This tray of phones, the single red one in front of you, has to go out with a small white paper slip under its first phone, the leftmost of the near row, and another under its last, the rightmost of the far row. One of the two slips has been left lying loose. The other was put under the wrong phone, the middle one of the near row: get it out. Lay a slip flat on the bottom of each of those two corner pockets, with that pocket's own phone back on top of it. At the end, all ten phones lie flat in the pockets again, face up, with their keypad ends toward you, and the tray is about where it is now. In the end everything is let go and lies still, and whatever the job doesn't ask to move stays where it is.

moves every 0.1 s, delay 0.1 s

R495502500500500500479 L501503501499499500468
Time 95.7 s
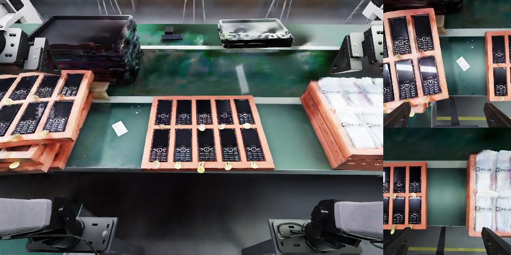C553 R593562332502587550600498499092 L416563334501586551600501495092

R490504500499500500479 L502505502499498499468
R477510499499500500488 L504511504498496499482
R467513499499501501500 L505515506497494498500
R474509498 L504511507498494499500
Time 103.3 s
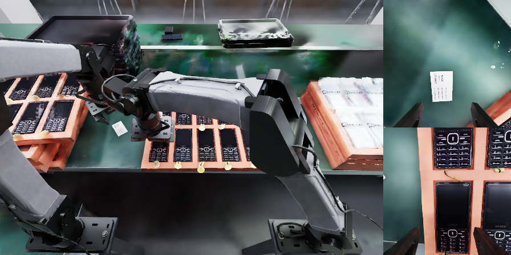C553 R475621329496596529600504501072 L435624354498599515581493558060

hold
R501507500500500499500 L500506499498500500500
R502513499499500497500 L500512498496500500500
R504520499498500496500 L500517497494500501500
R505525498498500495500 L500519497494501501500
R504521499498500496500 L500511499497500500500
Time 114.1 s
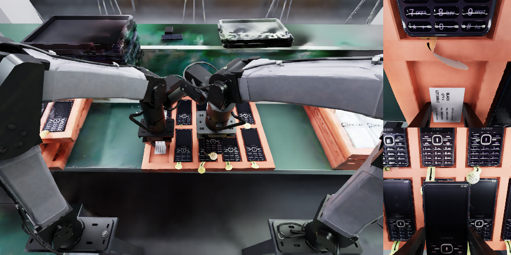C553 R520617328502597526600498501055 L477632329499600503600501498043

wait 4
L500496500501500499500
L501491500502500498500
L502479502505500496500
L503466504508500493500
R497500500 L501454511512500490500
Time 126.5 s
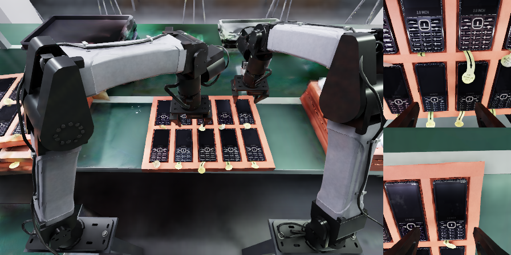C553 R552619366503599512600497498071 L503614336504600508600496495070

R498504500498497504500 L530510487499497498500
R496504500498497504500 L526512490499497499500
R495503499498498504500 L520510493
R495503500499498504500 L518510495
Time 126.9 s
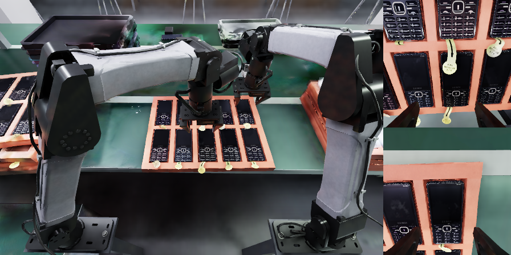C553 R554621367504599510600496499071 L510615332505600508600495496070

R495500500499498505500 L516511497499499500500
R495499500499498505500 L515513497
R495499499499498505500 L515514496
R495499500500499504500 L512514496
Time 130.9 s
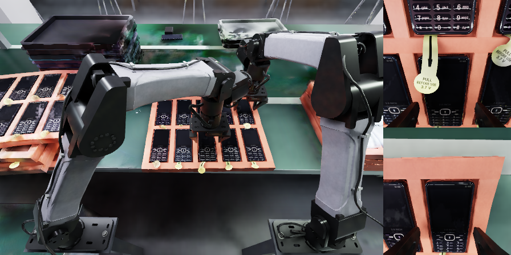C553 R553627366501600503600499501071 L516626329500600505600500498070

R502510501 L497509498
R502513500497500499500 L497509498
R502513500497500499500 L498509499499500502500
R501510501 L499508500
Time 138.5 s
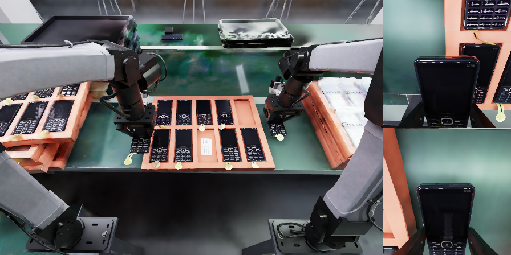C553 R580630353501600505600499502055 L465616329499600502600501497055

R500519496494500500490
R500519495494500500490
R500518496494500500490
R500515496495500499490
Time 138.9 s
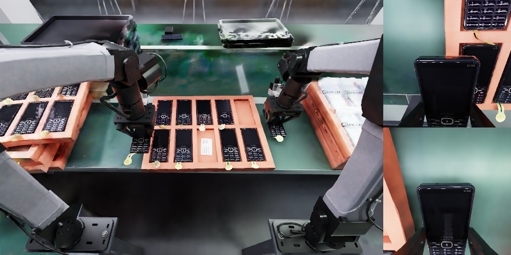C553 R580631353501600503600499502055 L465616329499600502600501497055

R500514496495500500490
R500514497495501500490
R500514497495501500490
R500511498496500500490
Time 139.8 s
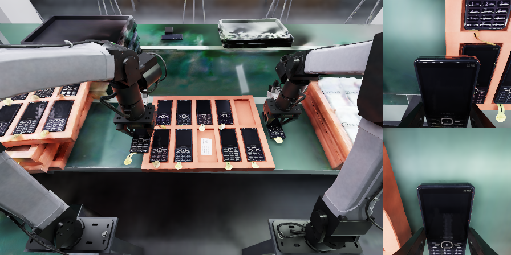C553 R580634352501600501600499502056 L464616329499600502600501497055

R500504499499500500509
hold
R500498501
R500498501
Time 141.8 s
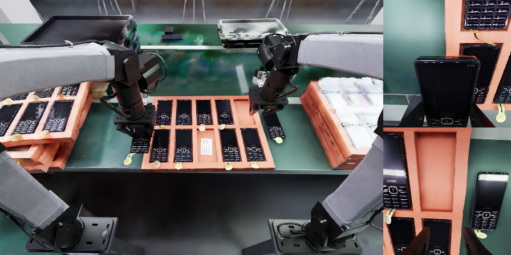C553 R558617350497599515600502504046 L464616329499600502600501497055

R471492478499503501500
R473492478499504501500
R471491478499505501500
R464491476498505501500
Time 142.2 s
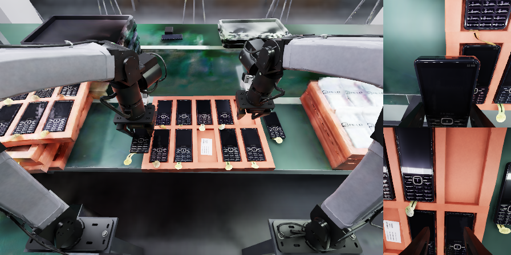C553 R547617345496599514600503505046 L464616329499600502600501497055

R471491479499503500500
R472491481499504500500
R470491484499505501500
R464491483499505501500
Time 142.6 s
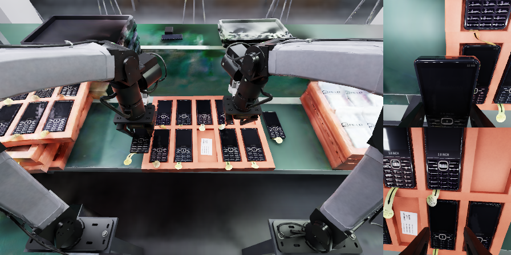C553 R538617340495599512600504505046 L464616329499600502600501497055

R470492486499503501500
R471498485498504500500
R473501484497504500500
R471501484497504500500
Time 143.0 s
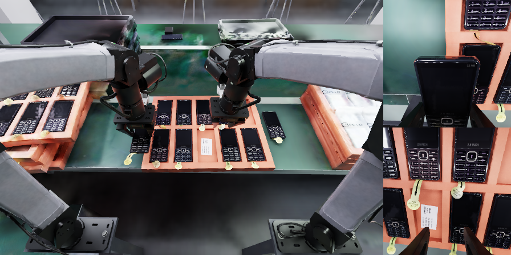C553 R527615336493599512600507505046 L464616329499600502600501497055

R475500486498503500500
R481502489498504500500
R486504491498504500500
R486506492498503500500
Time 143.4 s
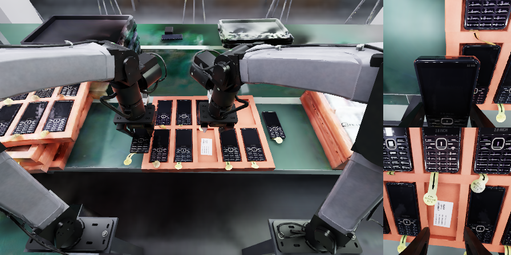C553 R519617332493599510600507504046 L464616329499600502600501497055

R486505493
R487503495
R489503498
R491504499
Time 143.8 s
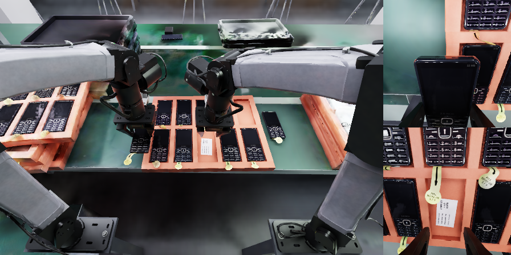C553 R517619330494600508600505503046 L464616329499600502600501497055

R492507499
R492509498500501500500
R494509497
R495508496
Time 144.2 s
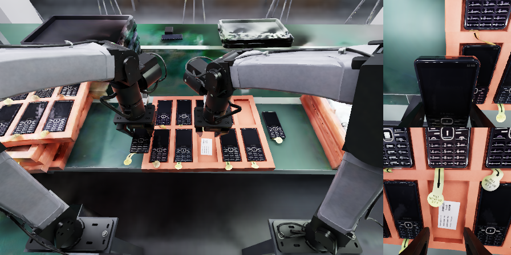C553 R516620331494599508600506502046 L464616329499600502600501497055

R496505496
R496503497
R496503496
R497503496
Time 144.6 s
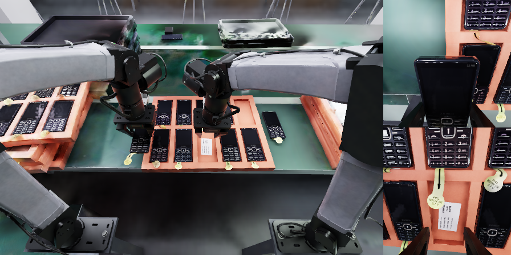C553 R516621331494600508600506502046 L464616329499600502600501497055

R497503497
R499503498
R501503499
R501502499
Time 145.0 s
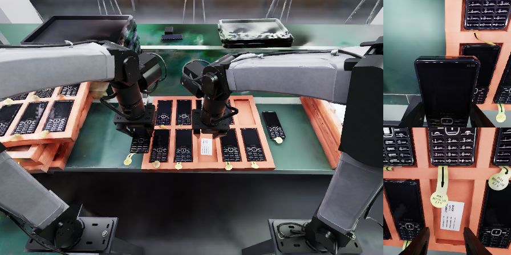C553 R515622330494599508600506502046 L464616329499600502600501497055

hold
hold
hold
R501506498499503499500
R502513496497505497500
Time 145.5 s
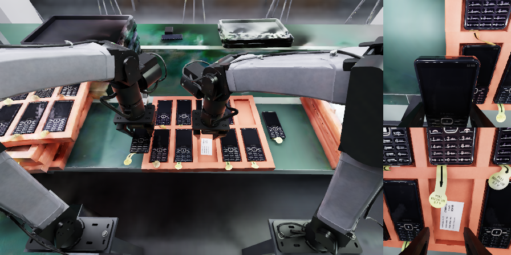C553 R515622330494600508600506501046 L464616329499600502600501497055

R503518495496507496500
R503519495495508496500
R502513496497507497500
R502509498498504498500
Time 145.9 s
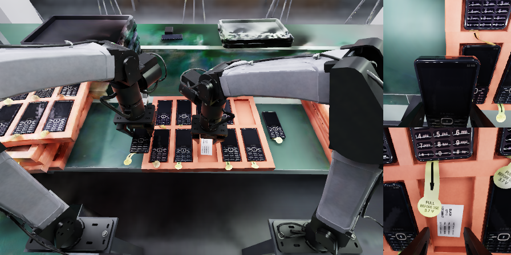C553 R515627328498600504600503496046 L464616329499600502600501497055

R502508498498502498500
R502506499
R503507499498501498500
R503506499498501498500
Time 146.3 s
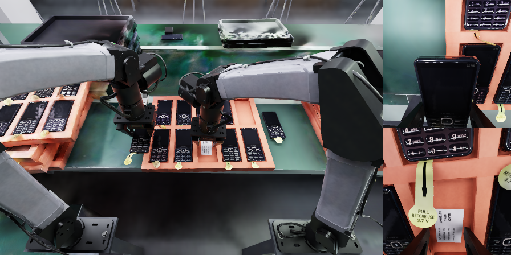C553 R515630328499600502600501493046 L464616329499600502600501497055

R503507499498500498500
R503508498498500497500
R503506499
R502504499
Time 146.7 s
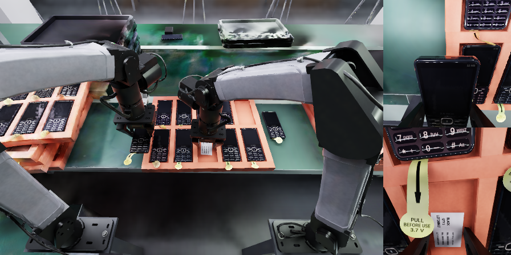C553 R516632327501600501600499493046 L464616329499600502600501497055

R502504499
R502504499
R502504499
R502504499
R502504499
R502504499
R502504499
R502504499498501499477
R502504499498501499477
R502504499498500499486
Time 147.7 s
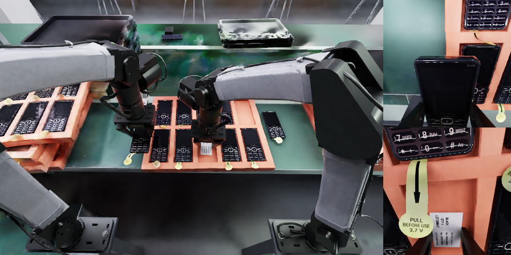C553 R516632327502600501600498493037 L464616329499600502600501497055

R502504499498500499486
R502504499498500499486
R501500500499500500490
R500496500500500501490
R499485501502500503490 L503500500
R498474502504500505490 L506500500
R498460505508500509490 L512499501501500499490
R498446508511500512490 L517499500
R509445518511499511490 L525498500
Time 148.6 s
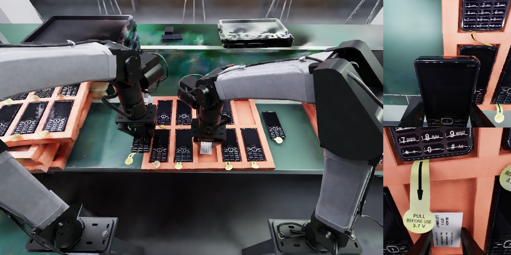C553 R515629328500600503600501493037 L466616329499600503600501497055

R519453526508499508490 L531498500501499498490
R525466528505498504490 L530498500501498498490
R530473531503496502490 L530498499501497498490
R530476530502494501490 L532497499501497498490
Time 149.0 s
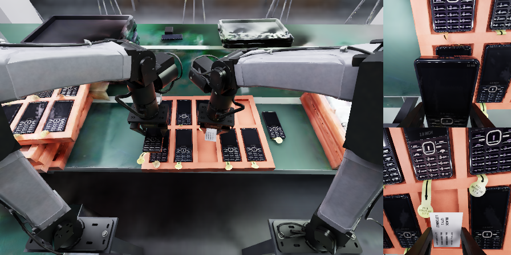C553 R519621334494599510599507490037 L474616329500600504600500495055

R532479530501493500490 L535497499501497498490
R533483530500493499490 L535497499501497498490
R533488529499492498490 L534498498501497498490
R533490528499492498490 L533498498500497498490
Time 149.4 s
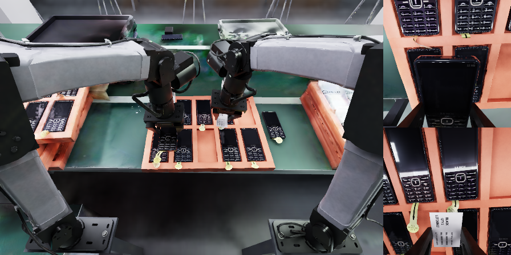C553 R530617346495599513599506491037 L487615330503600507600497495055

R534490528499492498490 L533498497500497499490
R534489529499492499490 L533498497500497499490
R534488529499492499490 L532498496500497499490
R534493528499492498490 L533500496500497500490
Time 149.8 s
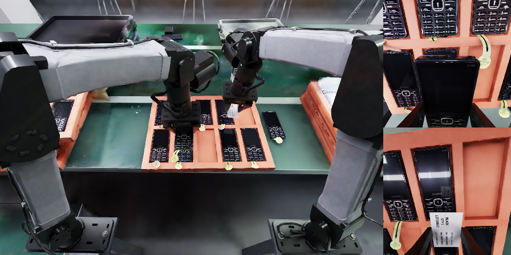C553 R539617355497599512600504493037 L497614330506599509600495495055

R532497525499492498490 L532501496500497500490
R528499520499492498490 L528503497500497500490
R522504514498493498490 L522506496499497501490
R516505510498494499490 L517508497499497502490
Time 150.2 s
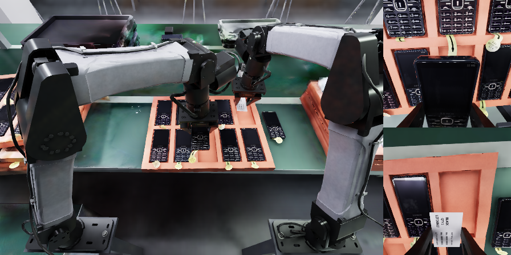C553 R549619364499599511600502496038 L509614330508599510600492495055

R512505507498495499490 L515509498499497502490
R509503505499496500490 L510512497499498503490
R507500505 L505512497499498503490
R506498505501498501490 L502512497499498503490
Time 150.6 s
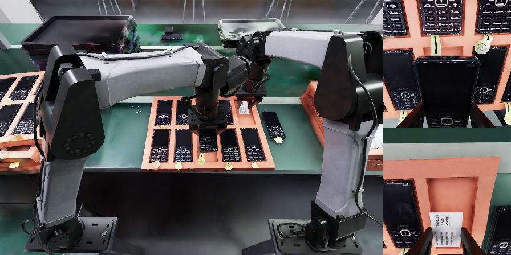C553 R552625366500600506600500499038 L515616329507599510600493496055

R505499505 L502510498499498503490
R504499505 L501510499
R504497505 L501510499
R504496505 L500511499
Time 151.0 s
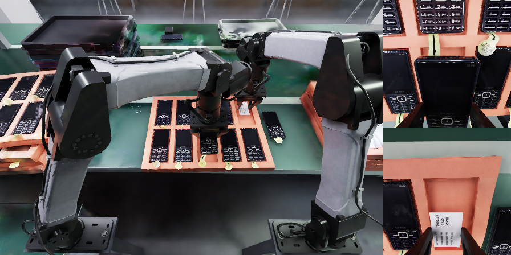C553 R552626366501600505600499500038 L516619329505599509600495497055

R505495504 L500510499
R504495504 L500510499
R505495504 L500509499
R504495504 L500510499
R502495503 L500508499
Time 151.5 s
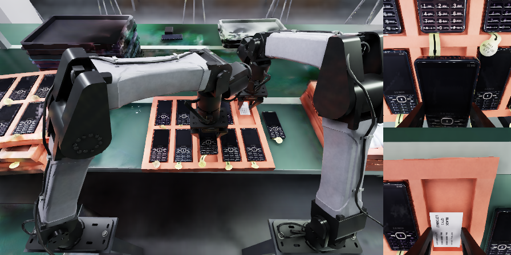C553 R553626366501600505600499500038 L515620329505600508600496497055

R499495502 L501505499
R497496502 L501502500
R498496502
R498496502
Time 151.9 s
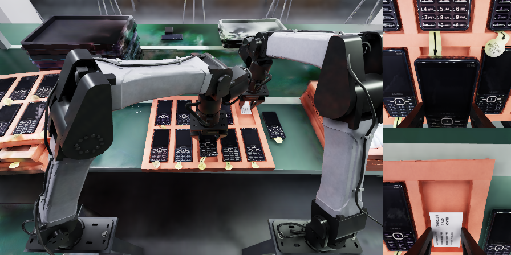C553 R554626366501600506600499501038 L515622329504600508600496498055

R498496501
R498496501
R498496501
R498496501
R499496501
R499496501
R499496501
R499496501
R499496501
R500497501
R500497501
R500497501
R500497500
R500498500
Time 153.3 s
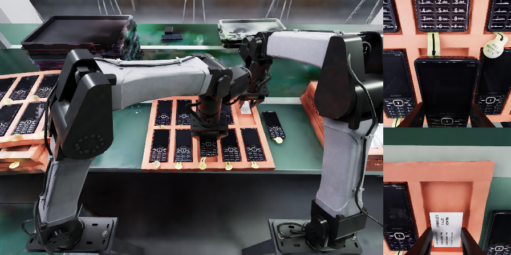C553 R554625367500600506600500501038 L516622329504600509600496498055

hold
hold
hold
hold
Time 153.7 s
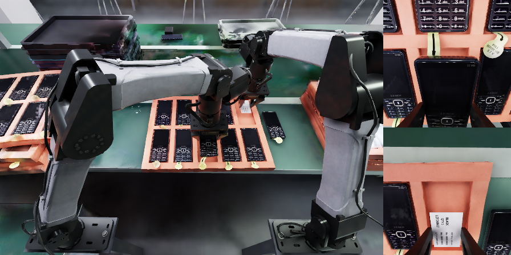C553 R554625367500600507600500501038 L516622329504600509600496498055

R500506498498500499490 L499506500498500502490
R500510498497500499490 L498511499497500503490
R500512498496500499490 L498513499497500504490
R501515498496500499490 L498513499497500504490
R500518498495500498490 L499511499498500503490
R500521497494500498490 L499508500498500502490
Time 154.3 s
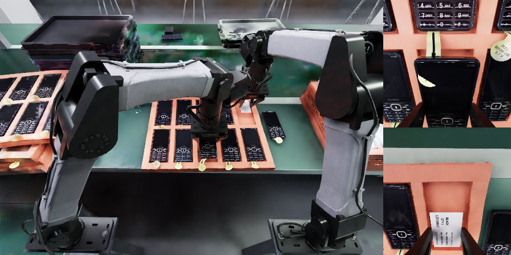C553 R554624367500600507600500501038 L515625329502600507600498498055

R501521497494500498490 L499506500
R502524496493500498490 L499507500498500502490
R502526495492500498490 L499509500498500503490
R502526495493500498490 L499510500498500503490
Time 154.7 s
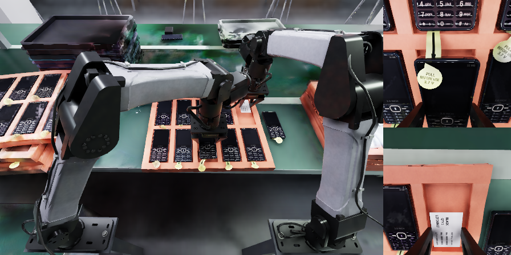C553 R554625368500600507600500501038 L515626329501600507600499498055

R501525494493500498490 L499510500498500503490
R501522494493500498490 L499506500
R501522494493500498490 L499504500
R502522494494500498490 L500503500
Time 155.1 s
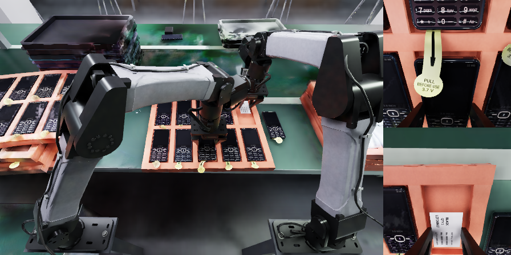C553 R554626368500600506600500501038 L515628328500600505600501498055

R502521495494500498490 L499503500
R502520495494500498490 L499503501
R502518495495500498490 L500503500
R501511496496500499490 L500503500
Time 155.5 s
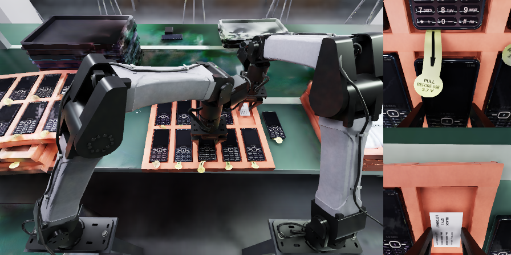C553 R554630367501600503600499501038 L515628328499600505600501498055

R501503498
L500498501
hold
hold
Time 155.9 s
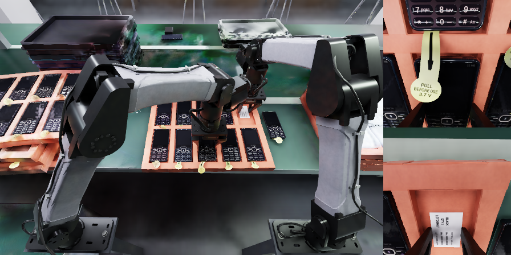C553 R554631366502600501600498501038 L515629328499600505600501498055

hold
hold
R501500498
R501500498
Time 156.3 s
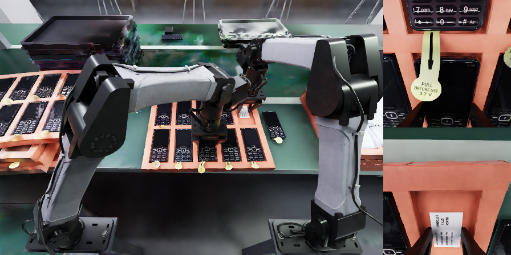C553 R554631367501600501600499501038 L515629328499600505600501498055

R501500498
hold
hold
hold
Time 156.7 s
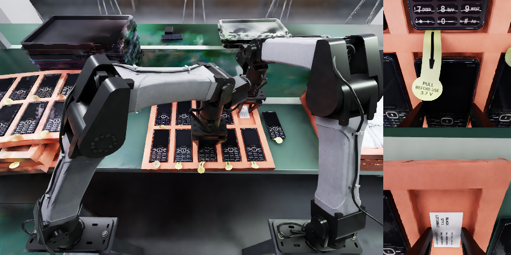C553 R554631366502600500600498501038 L515629328498600505600502498055

hold
hold
R500500500501500500514 L500500500500501500514
R500500500501500500509 L500500500500501500507
R500500500500500500506
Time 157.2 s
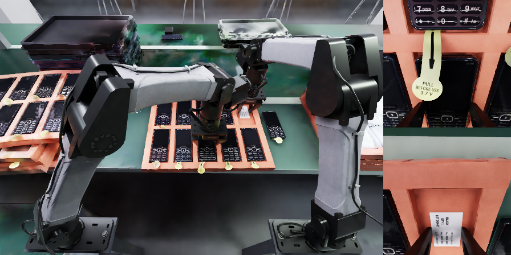C553 R554631366502600500600498501043 L515629328498600505600502498061

hold
hold
hold
hold
R500497500501500500500 L500496500500500499500
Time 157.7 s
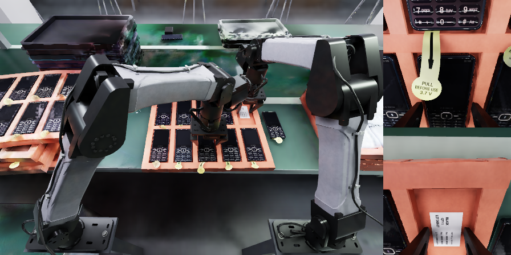C553 R554631366502600500600498501046 L515629328499600505600502498062

R499495501 L501492500
R499489501503500500500 L501482501502500496500
R500483502504500501500 L502471501503500493500
R500473503507500502500 L495458502506500491500
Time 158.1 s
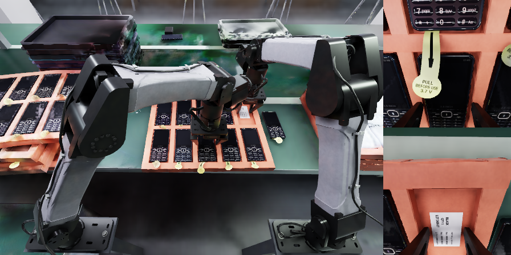C553 R554631366502600500600498501046 L515628328499600505600502497062

R500463504509500502500 L488445502508500488500
R501457504511500503500 L475445503508500490530
R504456502512500503500 L465455505508499493530
R506461500511500503500 L461468506507499497517
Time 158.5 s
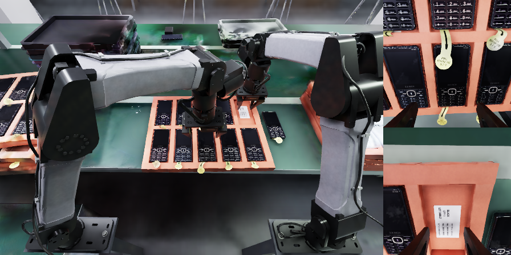C553 R554627367501600504600499501046 L512617328505599509600495496074

R515470494508500502528 L458477505506500499500
R523476492506500501528 L458478505506501499500
R529479491505500500516 L457476504507501499500
R530481491505499500500 L457475504508501498500
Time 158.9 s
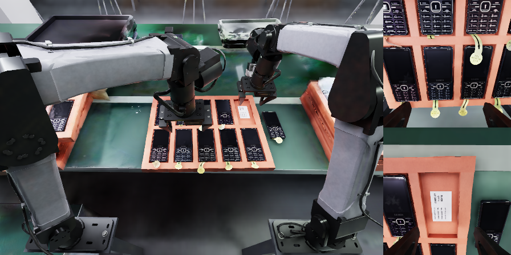C553 R558619364500600510600500500073 L497610329504599513600496497091

R530484489505498499500 L457475503508501499500
R530487488505498499500 L456477503507501499500
R529491489505498499500 L456478504507501499500
R528493492506498499500 L454479502507501500500
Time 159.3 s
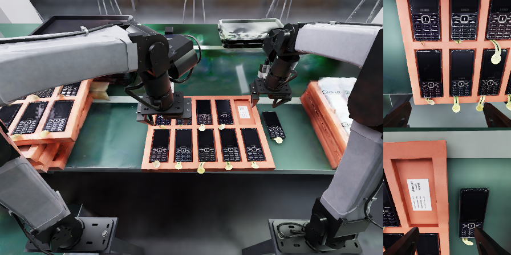C553 R568617359501600508600499500074 L484604331504598519600496497091

R527494493506498499500 L454479500507502501500
R523497497507498499500 L455479499507502501500
R519499499507498499500 L454480499506502501500
R515500501507498500500 L454482499506502501500
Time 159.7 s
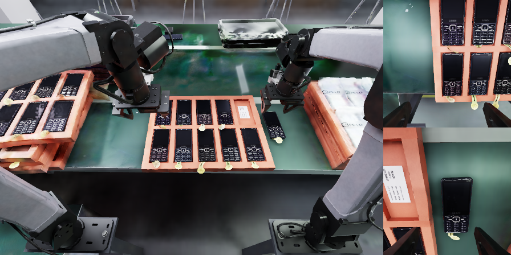C553 R575619355501600506600499499074 L472598332504597523600497497091

R511501504507498500500 L454482499506502501500
R508501506507498500500 L455482498506502501500
R506501507507498500500 L456482498506503501500
R504501507507499500500 L458483498506503501500
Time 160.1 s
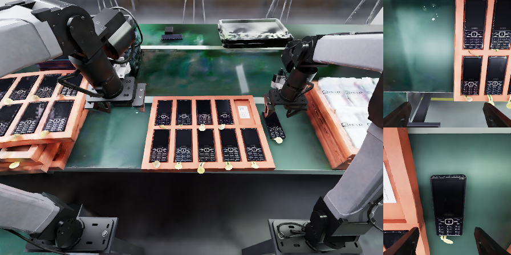C553 R579623353501600505600499500074 L456592333502596528600499498091

R503501506506499500500 L462485497505503501500
R503501506506500500500 L469487496505504501500
R502499507506500500500 L480491496504504500500
R502498506506500500500 L485492497504504499500
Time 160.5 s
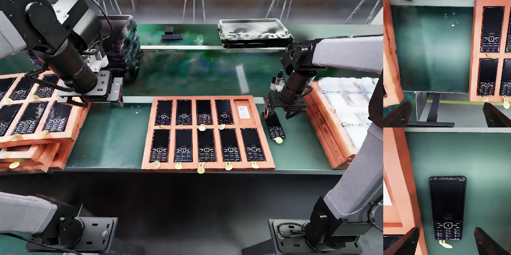C553 R579625353501600506600499501074 L443588334499595532600502498091

R502496506506500500500 L487493497504503498500
R502496506505500500500 L488492498504502498500
R502495506505500500500 L490492497504502497500
R503495506505500500500 L495493498504502497500
